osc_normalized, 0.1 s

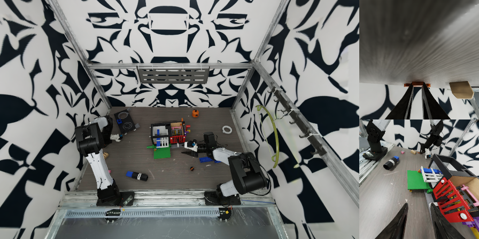R 259 -84 121, 14 93 -35, 97 -5 24, 43. L 342 494 15, -28 43 -86, -86 -50 3, 19. Camera -129 -46 891, 63 -2 -77, -1 -100 1

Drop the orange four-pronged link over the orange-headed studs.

[0.000, 0.000, 0.000, 0.000, 0.000, 0.000, 0.06, -0.027, -0.025, 0.063, -0.029, 0.018, 0.016, 1.00]
